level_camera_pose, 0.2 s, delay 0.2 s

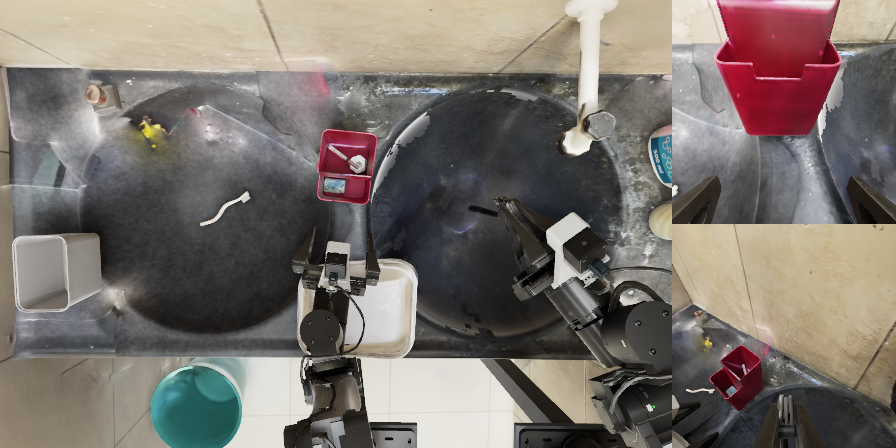R 200 594 -19, -55 29 78, 82 4 57, 12. L -4 839 -69, 13 39 91, 99 -3 -13, 92. Camera 873, -1 100 -6, 100 1 0
R550648245445529578582504557012 L499710233513539591599497487092

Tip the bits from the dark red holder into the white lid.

R550648245445529578582504557007 L498699236511523597599500489092
